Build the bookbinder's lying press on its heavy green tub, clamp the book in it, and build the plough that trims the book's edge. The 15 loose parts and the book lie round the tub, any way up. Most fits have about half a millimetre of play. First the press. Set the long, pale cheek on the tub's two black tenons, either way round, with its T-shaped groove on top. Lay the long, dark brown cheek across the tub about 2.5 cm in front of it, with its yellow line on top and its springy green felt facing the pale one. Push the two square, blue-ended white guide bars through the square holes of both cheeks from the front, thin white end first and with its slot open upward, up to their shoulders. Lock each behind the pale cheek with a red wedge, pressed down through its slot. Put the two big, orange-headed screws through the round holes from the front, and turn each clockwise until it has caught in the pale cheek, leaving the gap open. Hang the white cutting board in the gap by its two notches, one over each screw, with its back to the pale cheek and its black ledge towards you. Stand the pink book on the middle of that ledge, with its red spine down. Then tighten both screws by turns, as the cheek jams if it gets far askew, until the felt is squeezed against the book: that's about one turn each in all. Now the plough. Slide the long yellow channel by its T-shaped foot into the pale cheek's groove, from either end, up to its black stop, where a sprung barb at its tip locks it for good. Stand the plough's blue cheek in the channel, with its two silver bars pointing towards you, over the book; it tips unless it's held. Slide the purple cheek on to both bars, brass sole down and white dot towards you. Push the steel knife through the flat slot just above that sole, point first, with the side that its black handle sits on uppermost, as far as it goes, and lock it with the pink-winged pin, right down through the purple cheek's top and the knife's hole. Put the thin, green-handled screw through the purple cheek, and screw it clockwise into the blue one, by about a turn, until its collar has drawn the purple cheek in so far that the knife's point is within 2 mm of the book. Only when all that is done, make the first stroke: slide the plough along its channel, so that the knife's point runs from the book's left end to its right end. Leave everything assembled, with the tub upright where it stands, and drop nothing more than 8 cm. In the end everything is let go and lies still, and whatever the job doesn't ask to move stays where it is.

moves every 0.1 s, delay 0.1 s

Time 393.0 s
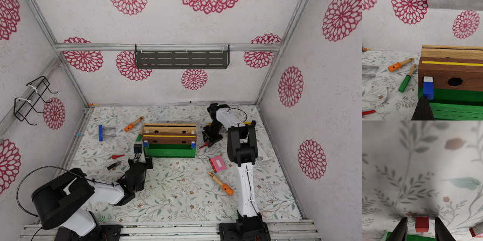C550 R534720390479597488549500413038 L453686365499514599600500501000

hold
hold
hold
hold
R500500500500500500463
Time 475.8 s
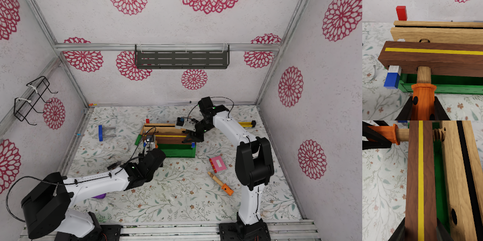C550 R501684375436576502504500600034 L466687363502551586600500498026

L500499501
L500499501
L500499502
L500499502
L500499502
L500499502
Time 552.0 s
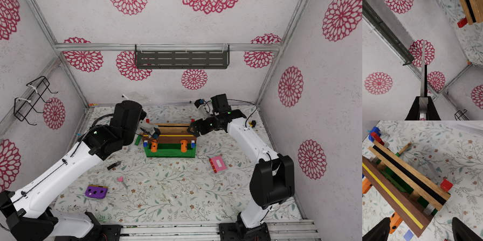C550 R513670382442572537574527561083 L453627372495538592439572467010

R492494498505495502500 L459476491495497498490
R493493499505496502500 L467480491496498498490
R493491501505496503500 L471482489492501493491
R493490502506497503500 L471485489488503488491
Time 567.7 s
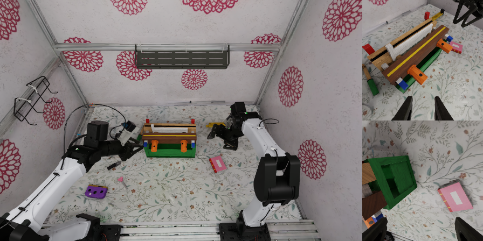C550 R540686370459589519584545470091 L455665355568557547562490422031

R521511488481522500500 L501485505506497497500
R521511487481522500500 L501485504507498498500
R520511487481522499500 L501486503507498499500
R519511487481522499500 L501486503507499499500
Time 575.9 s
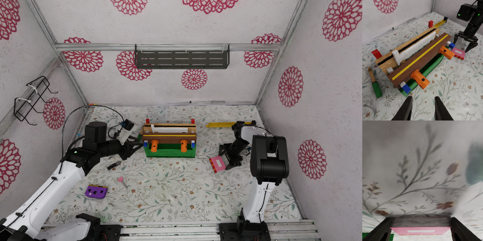C550 R552719361467594490530500404079 L455661356567552553565492425032

R499485496
R499490494
R499490495
R500491496
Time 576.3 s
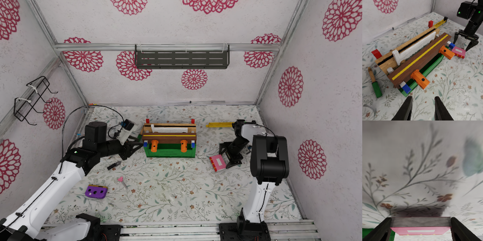C550 R552717362467594489530499405079 L455661356567552553565492425032

R500491497
R500492497
R500495497
R500499498
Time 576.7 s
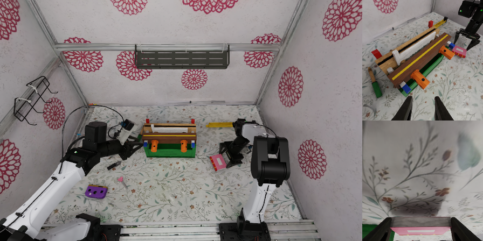C550 R552715361467594490530500404079 L455661356567552553565492425032

R500501498
R500502499
R500502499
R500502499
R500502499
R500502499
R500502499
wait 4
R504493495501495496490 L498507506505499505500
R508486489502491493490 L495513512511497509500
R508473486505487490490 L490523516514494513500
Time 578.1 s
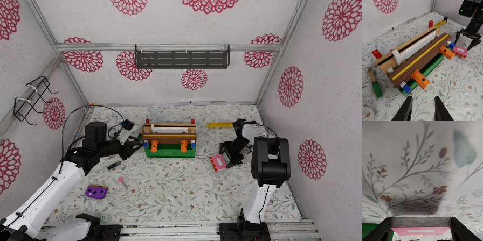C550 R552714360468594489531499405079 L455662357567552553565494425032

R508461486508485489490 L488529518516491515500
R506454487511483488490 L488525516515491513500
R506453487512482487490 L489518514514491510500
R506467490508486489490 L491505513512493506500
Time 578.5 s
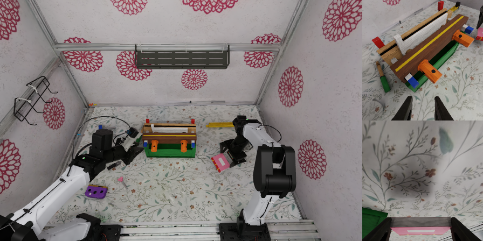C550 R553703357477597494543505410079 L453674358557557559569507428032

R505469493509485488490 L494496511510495503500
R505468496510484486490 L496490509509496502500
R502462501514482484490 L498491507507497501500
R501457504517481483490 L498493504506498501500
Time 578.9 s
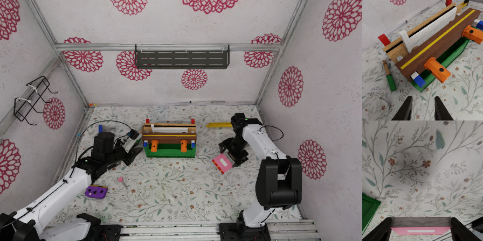C550 R552694353488599499557507418079 L451676360553555564571513431032

R501458508518481483490 L498494504505498501500
R500461510517482483490 L498495502504499501500
R497462517519483483490 L499495501503499501500
R494460524522484483490 L499497500
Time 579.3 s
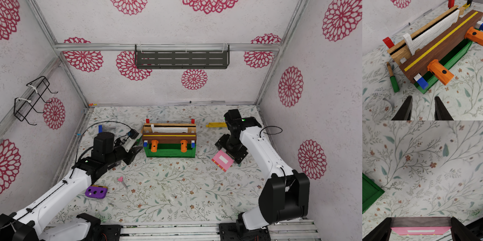C550 R549683353499599513573510432079 L451675361551554567572516432032

R491458527523484484490
R489457529525485484490
R485456531526485484490
R481456532526486485490
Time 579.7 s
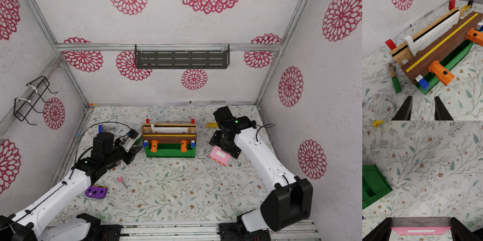C550 R544675356508595530586508449079 L451674361551553568572517433032

R477457534526487486490
R473458536526488486490
R482468531520492489490
R480469531520494491490
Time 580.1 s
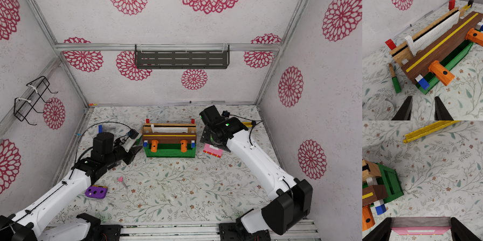C550 R534666361512587548594506466079 L451674361551553568572517433032

R477469530521494491490
R476468529521494492490
R468465529522493494490
R467464530523494495490
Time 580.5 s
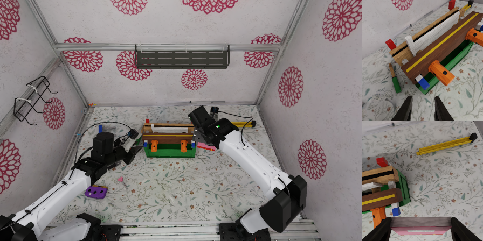C550 R527662365513579560597502476079 L451674361551553568572517433032

R466464529523495495490
R463465528523495496490
R462465528524496496490
R460465528524496497490
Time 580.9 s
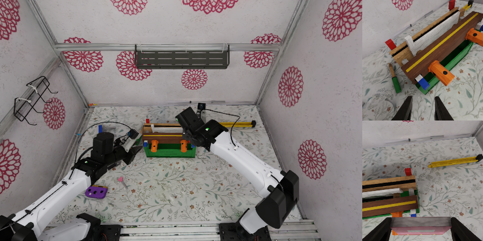C550 R515657370510569571599499486079 L451674361551553568572517433032

R458467528525497498490
R456469529525498499490
R455470528525498500490
R468472524521500501490
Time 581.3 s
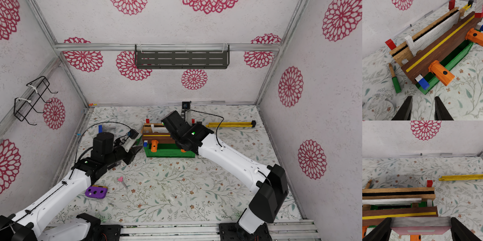C550 R502655374507557582600496495079 L451674361551553568572517433032

R471480523519501502490
R474486522518501502490
R472494521517501501490
R474500518515500500490
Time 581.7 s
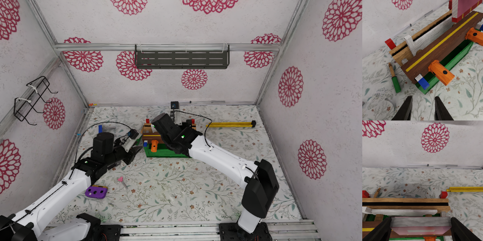C550 R492654378504547588600495498079 L451674361551553568572517433032

R482497515512502501490
R488495514511503503490
R491493513511503504490
R492496512510503504490
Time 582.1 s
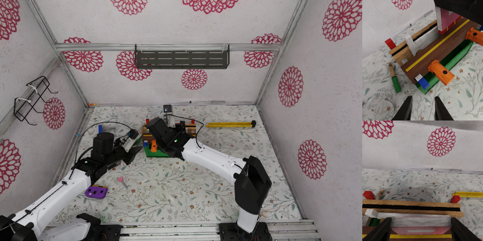C550 R487658381503542590600493500079 L451674361551553568572517433032

R492499511509503503490
R492499511508503503490
R493498510508503503490
R494497509508503503490
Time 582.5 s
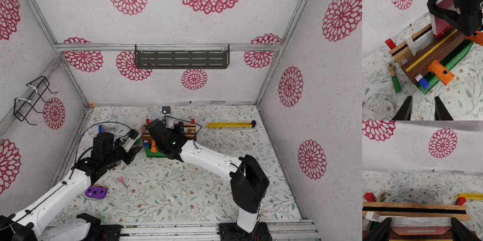C550 R485661382502540592600493500079 L451674361551553568572517433032

R495496507507502504490
R495495505507501506490
R496493505506501506490
R496491505506502505490
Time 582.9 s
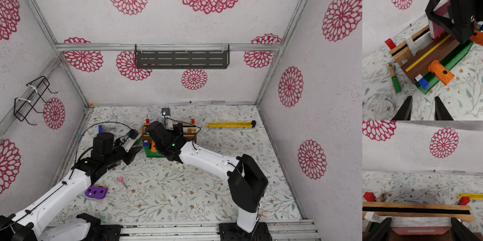C550 R484663382502538592600495500079 L451674361551553568572517433032

R497490504505501504490
R497490504505501504490
R497490504505501504490
R497490504505501504490
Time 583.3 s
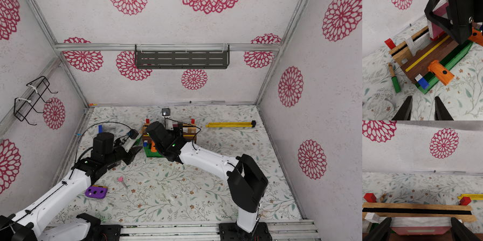C550 R484663383502538593600495500079 L451674361551553568572517433032

R497491504504501503490
R498492503504501502490
R500495502502502501490
R500497502
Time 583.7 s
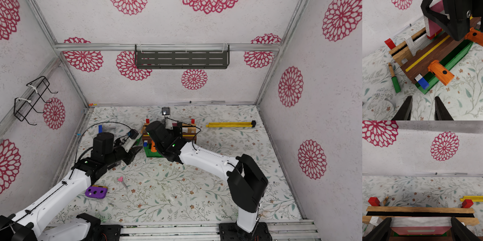C550 R483661383500535594600498500079 L451674361551553568572517433032

R501499501
hold
hold
hold
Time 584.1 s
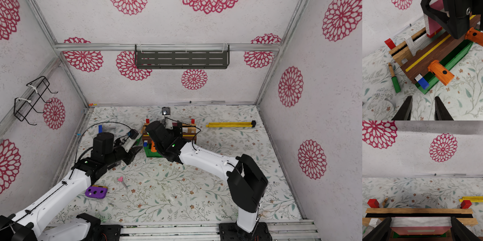C550 R484661383502534594600498499079 L451674361551553568572517433032

hold
hold
hold
hold
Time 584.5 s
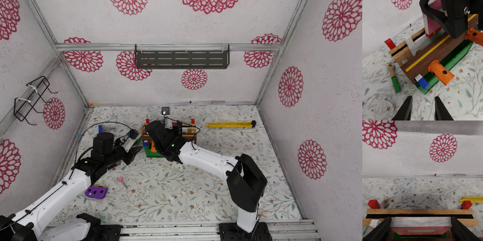C550 R483660384502534594600498499079 L451674361551553568572517433032

hold
hold
hold
hold
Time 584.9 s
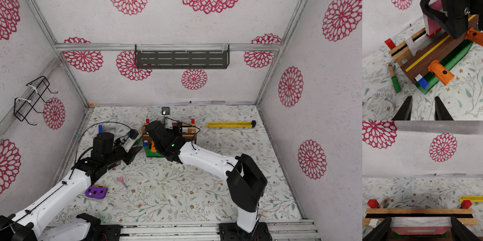C550 R484660384502534594600498498079 L451674361551553568572517433032

R499500500501500502490
R499501501502500503490
R499503502502500503490
R500506502
R502510502
R504513503
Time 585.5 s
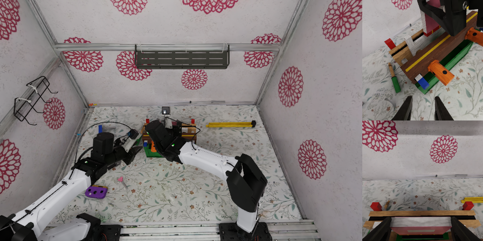C550 R483659384501533595600501498079 L451674361551553568572517433032

R504514503
R503514503499500499490
R502516501
R501519501498499498490
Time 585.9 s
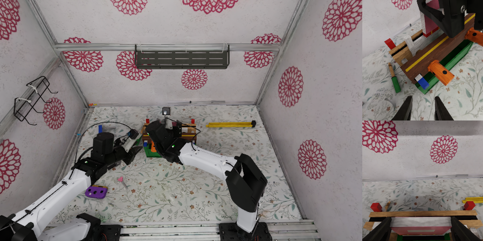C550 R483660384501531595600503498079 L451674361551553568572517433032

R502521501498499498490
R501523501498499497490
R501526500497498497490
R500529500496498496490
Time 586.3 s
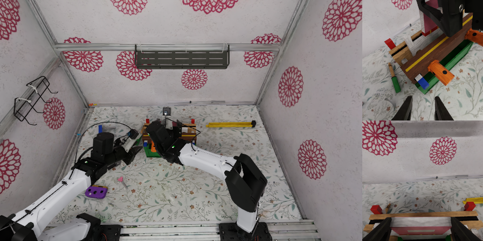C550 R483660385502529596600504497079 L451674361551553568572517433032

R500530499495498496490
R500533499494497495490
R501536499494497495490
R500500500500500500490
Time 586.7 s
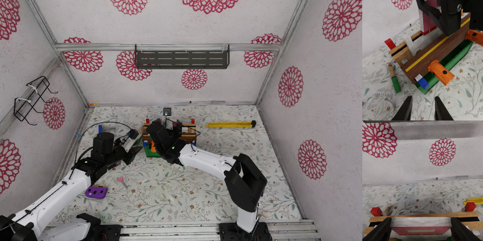C550 R483660385502527596600506496079 L451674361551553568572517433032

R500500500500500500490
hold
R501502502
R501502502
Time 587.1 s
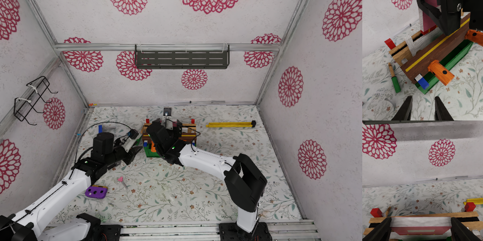C550 R483659385502527596600506496079 L451674361551553568572517433032

R501502502
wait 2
R499499499
R499496497498498500490
R499493496497498500490
R499491496497497500490
R499489495498497501490
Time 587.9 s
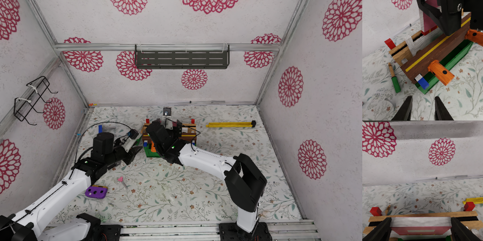C550 R483659385502528596600505496079 L451674361551553568572517433032

R500492493497497500490
R500492491496497499490
R500489492497497499490
R499486492497497500490
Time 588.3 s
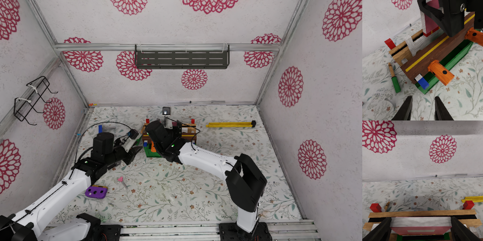C550 R483660384502532595600502497079 L451674361551553568572517433032

R499490492499497501490
R499494493
R500498494
R501500494
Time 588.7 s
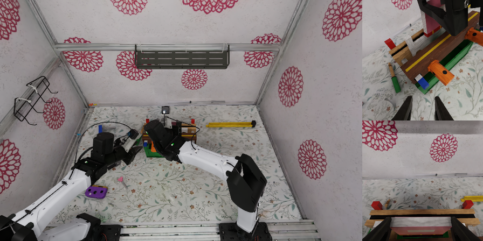C550 R483659383501534594600501498079 L451674361551553568572517433032

R501503495
R500503495500499501490
R499500496
R499501497
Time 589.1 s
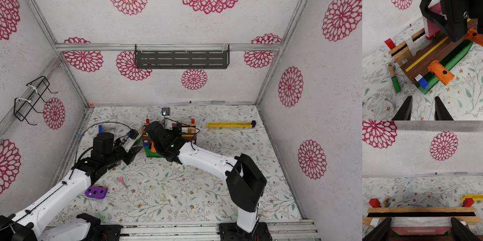C550 R483661383502535594600500498079 L451674361551553568572517433032

R500504498
R500507499500499500490
R502507501
R504506503
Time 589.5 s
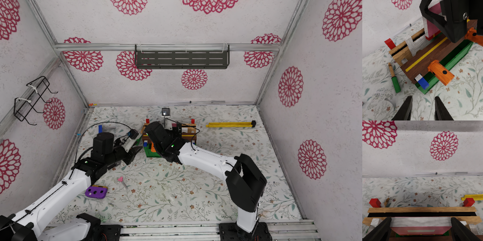C550 R483661383501535594600501498079 L451674361551553568572517433032

R504506503499499499490
R502505502
R502504503
R503504502500500498490
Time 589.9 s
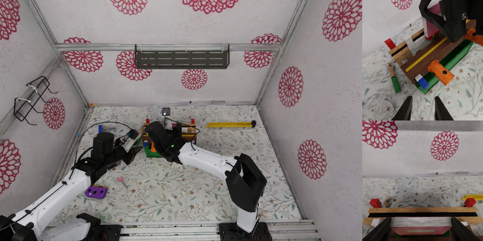C550 R483662383501535594600501499079 L451674361551553568572517433032

R503504501
R503503501
R503502501
R503503501
R503503501
R503503501
R503503501
R503502500
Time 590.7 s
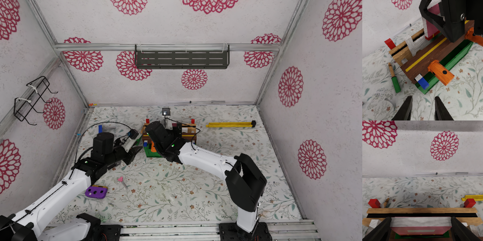C550 R483662384501535594600500499079 L451674361551553568572517433032

hold
hold
hold
hold
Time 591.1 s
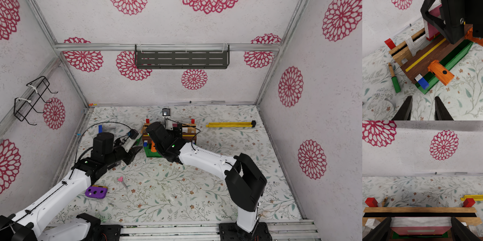C550 R483663384501535594600499499079 L451674361551553568572517433032

hold
R500501498501501500490
R499503496502501499490
R499504494502502498490
R500503495502502499490
R500500497
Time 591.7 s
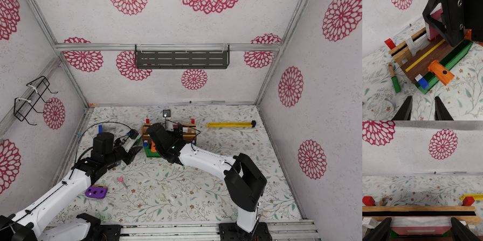C550 R484665384503534594600498498079 L451674361551553568572517433032

R499501498
R499501498
R498502498
R499502498
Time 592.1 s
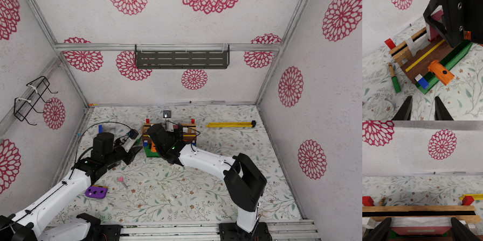C550 R485665384503534594600499497079 L451674361551553568572517433032

R498502498
R498504498
R498505498
R498506498
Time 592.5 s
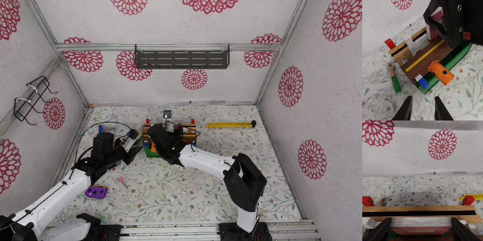C550 R485665384503533594600499497079 L451674361551553568572517433032

R498507498
R497509498
R497511498
R497513498
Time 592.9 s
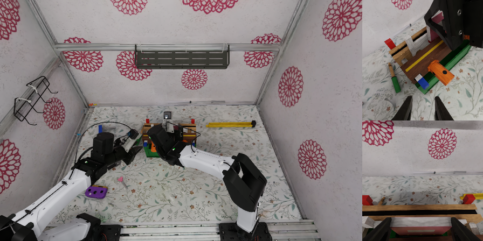C550 R485667384503533594600499497079 L451674361551553568572517433032

R497513498
R497513498
R496512498
R496511499
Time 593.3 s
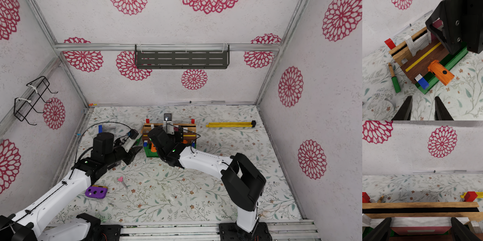C550 R485669384503533594600499497079 L451674361551553568572517433032

R496512498
R497513498
R497513498
R497513498
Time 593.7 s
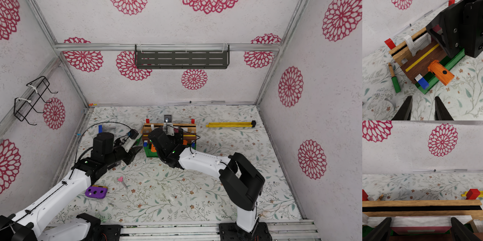C550 R485672384503533594600499497079 L451674361551553568572517433032

R497512499
R497511499
R497511499
R498511499
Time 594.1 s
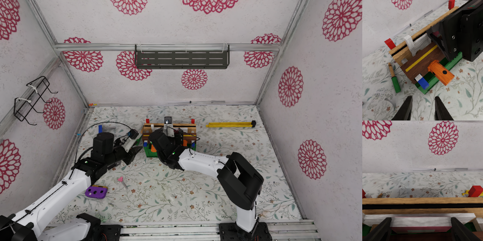C550 R485674384503533594600499497079 L451674361551553568572517433032

R498512499
R498511499
R498510499
R498509499
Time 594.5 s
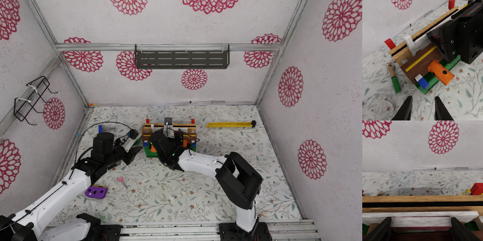C550 R485676384503533594600499497079 L451674361551553568572517433032

R498507501
R497505504500500500490
R497505503
R496504502
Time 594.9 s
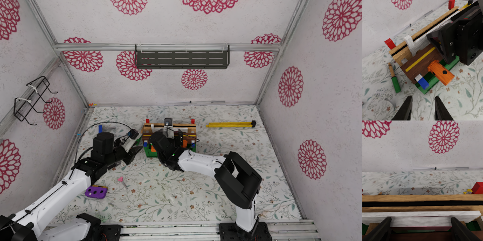C550 R485677384503533594600500497079 L451674361551553568572517433032

R496504501
R496504501
R496504500
R496503500
R497502500
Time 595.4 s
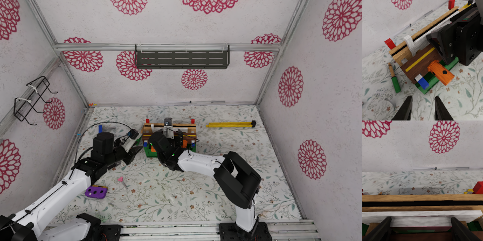C550 R484677384503533594600500497079 L451674361551553568572517433032

R497502501
R498502501
R500500500
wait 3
R499500499500500500514
R499500500500500500513
R500500500500500500512
hold
